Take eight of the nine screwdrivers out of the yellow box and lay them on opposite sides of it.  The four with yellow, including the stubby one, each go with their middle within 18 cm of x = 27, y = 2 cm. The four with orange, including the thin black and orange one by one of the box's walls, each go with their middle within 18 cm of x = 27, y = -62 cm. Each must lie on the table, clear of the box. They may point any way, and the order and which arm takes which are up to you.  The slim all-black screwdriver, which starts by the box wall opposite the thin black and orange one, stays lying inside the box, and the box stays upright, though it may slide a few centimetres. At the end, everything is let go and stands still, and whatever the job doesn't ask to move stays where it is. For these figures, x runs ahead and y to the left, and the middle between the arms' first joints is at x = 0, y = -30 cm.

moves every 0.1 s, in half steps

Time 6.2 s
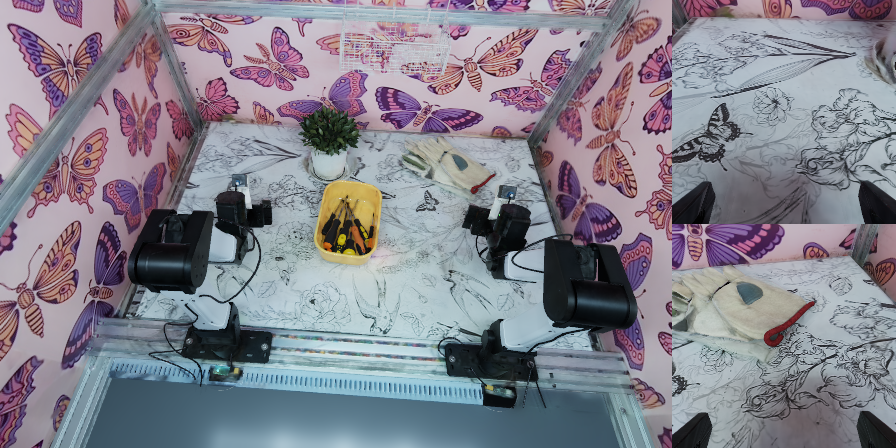C557 R606696391518540590598500480088 L440702400500546589600501499088

R482500498494500502460
R464498498491500504460
R419494495479500508460
R387484498469504512481
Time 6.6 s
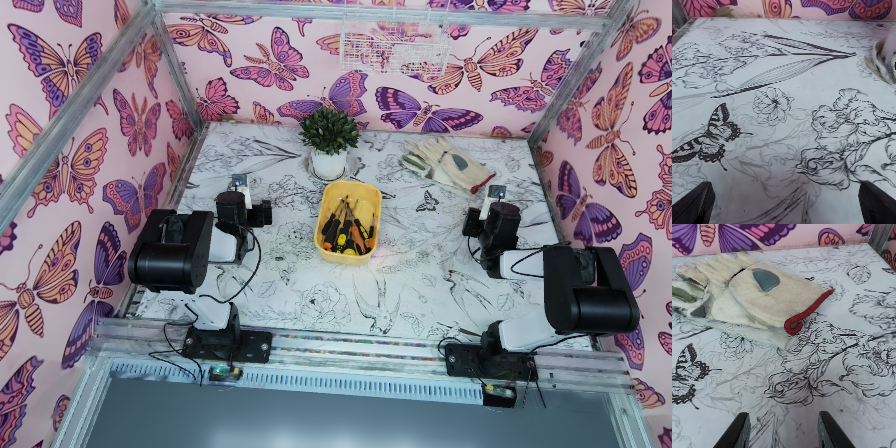C557 R596696391514546588599501484035 L440702400500546589600501499088

R359482493459508514490
R355498481447514515500
R360516466437518515500
R365530457430520512500
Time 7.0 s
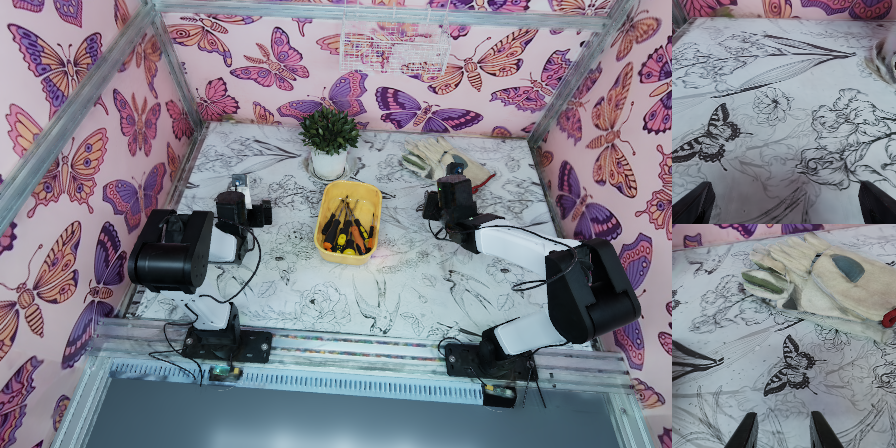C557 R566689394504562578599509488030 L440702400500546589600501499088

R366536452428520509500
R367534449428520509500
R367526449430518507500
R364520448431516509500
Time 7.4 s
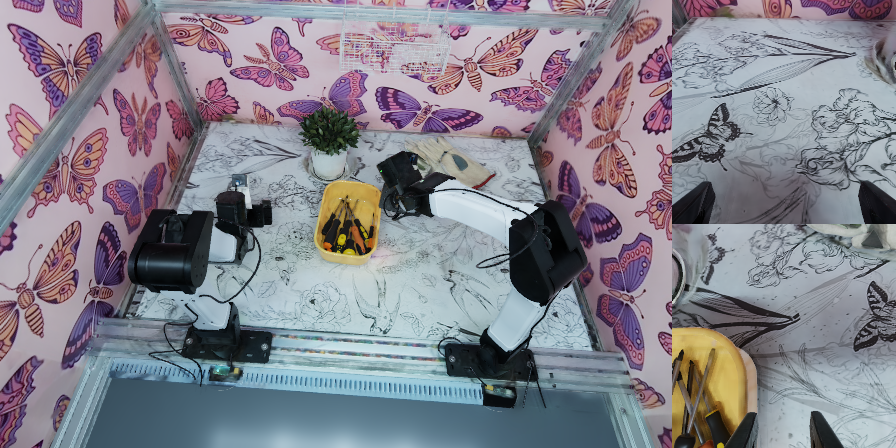C557 R538690393500582557598513482030 L440702400500546589600501499088

R359520444431514509500
R357522441431510509500
R372534438431508506500
R391546437435508504500
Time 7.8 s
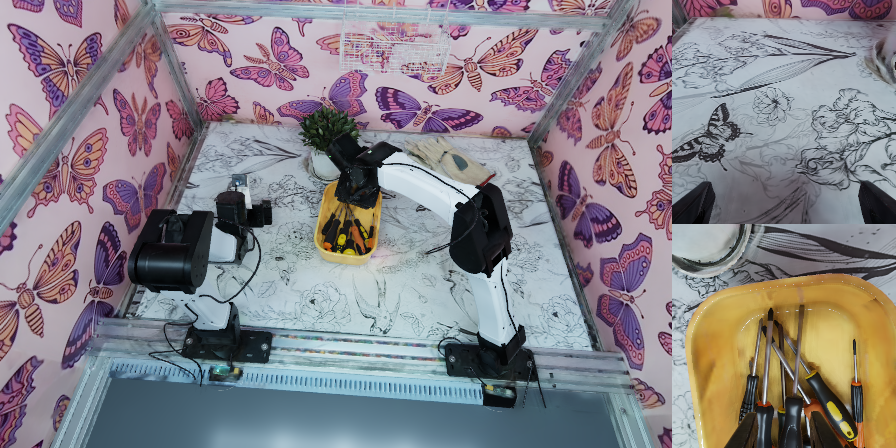C557 R510691392491593535596518477030 L440702400500546589600501499088

R433550439446508499500
R464548442455506495500
R498532448467504491500
R508516463477502492500
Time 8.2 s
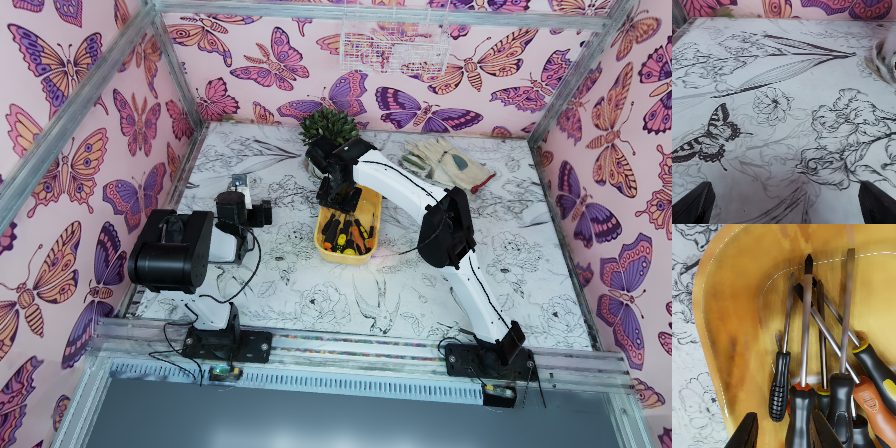C557 R501697388489598519595516472030 L440702400500546589600501499088

R513508469485502493500
R510508476488500494500
R510510479490500492500
R511510480490500492500
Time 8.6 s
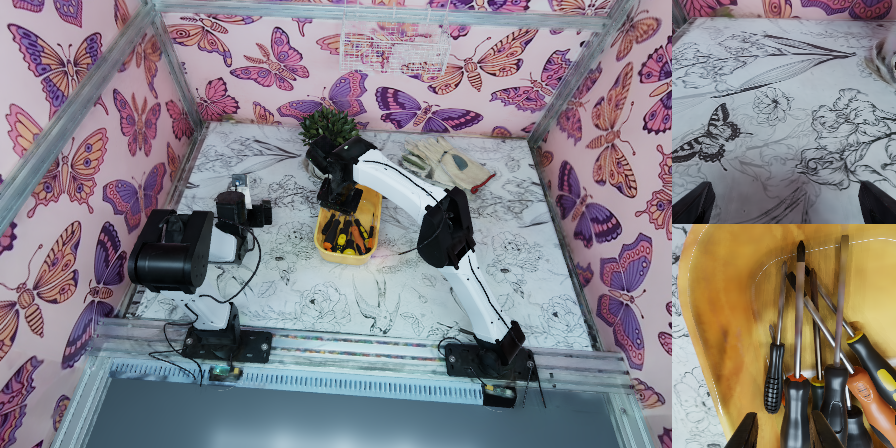C557 R501697387490598517595515471030 L440702400500546589600501499088

R509510484493500493500
R504508488495500496500
R502506492
R501502497
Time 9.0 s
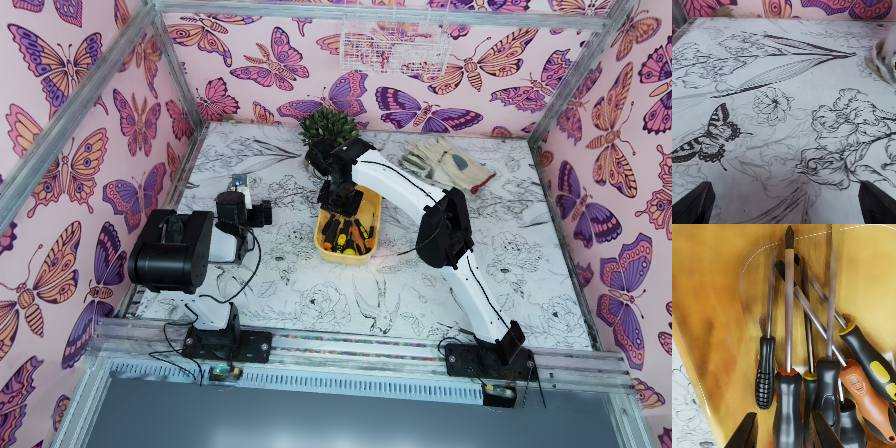C557 R502697385492599514595512471030 L440702400500546589600501499088

hold
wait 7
R499518498
R497532495
R495536496501502502500
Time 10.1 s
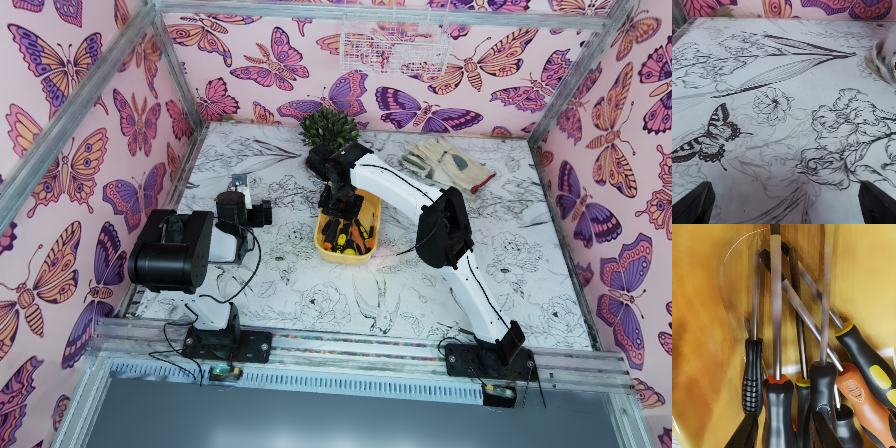C557 R504703383495599511595508470030 L440702400500546589600501499088

R487520502505502504500
R483500507507502507500
R485496506507502507500
R489500505506500505500
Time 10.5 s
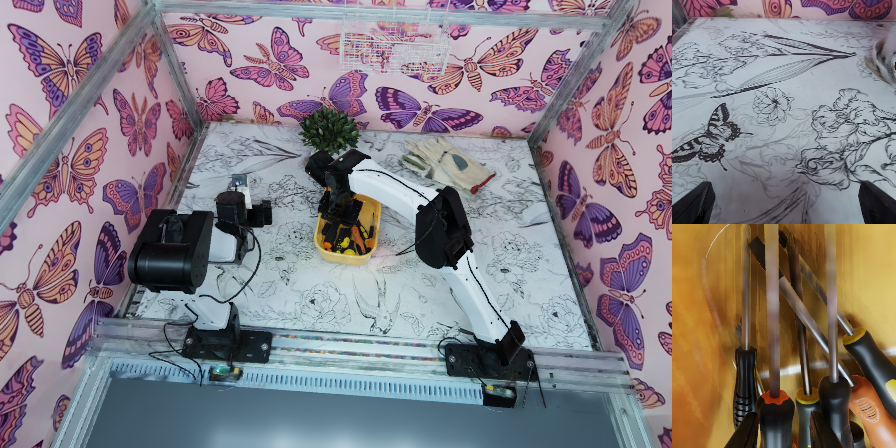C557 R503707383495599511595508470030 L440702400500546589600501499088

R489500505506500505500
R489498508506500505500
R487498509506500505500
R489496508506500505500
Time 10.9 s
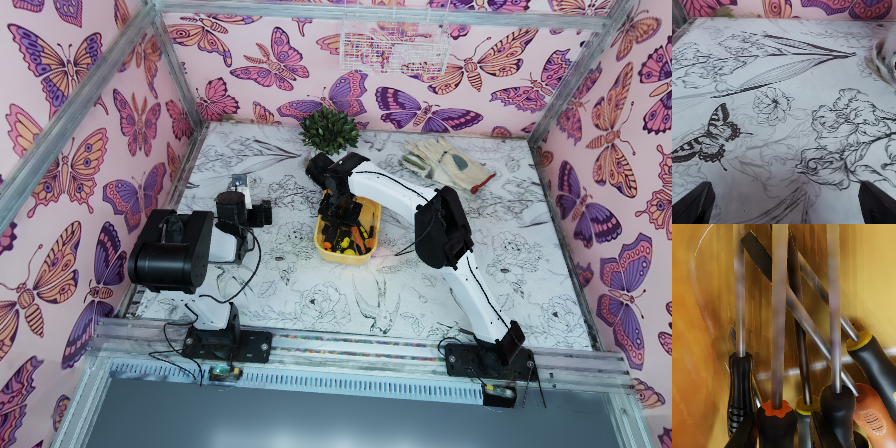C557 R503709383495599511595508469030 L440702400500546589600501499088

R490496507505500504500
R493496505
R493496505
R493496505
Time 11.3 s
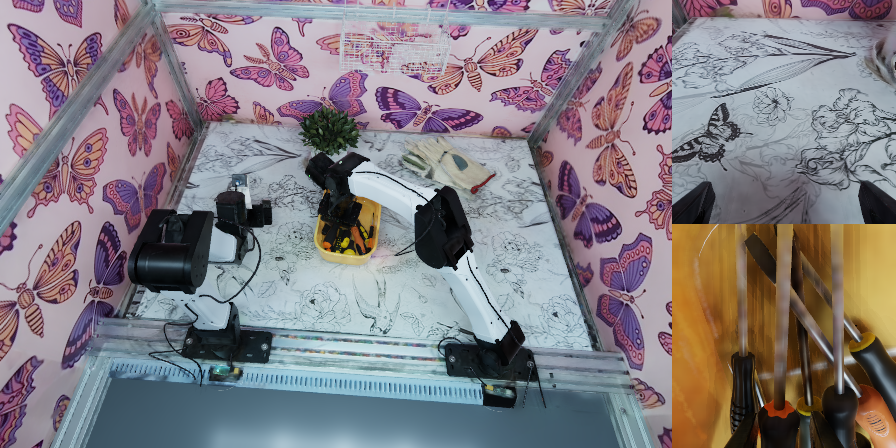C557 R503709383494599511595509470030 L440702400500546589600501499088

R493496505
R493496505
R495496503
R497496502
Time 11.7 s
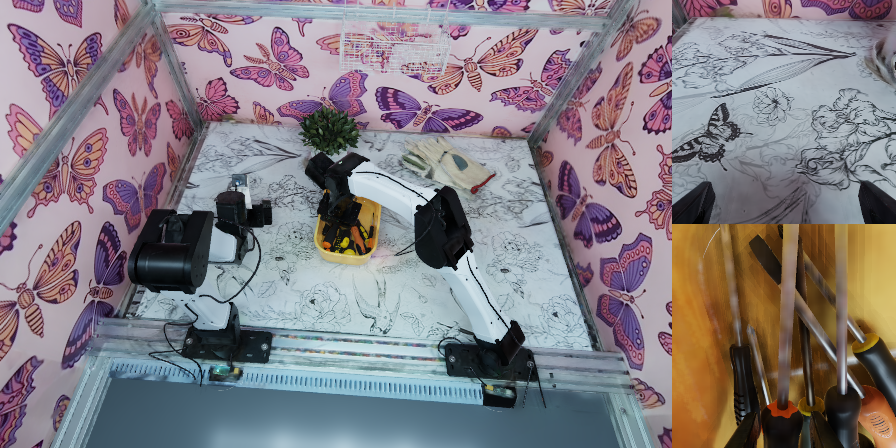C557 R502709384494599512595510469030 L440702400500546589600501499088

R497496502
R497496502
R497496502
R498496501
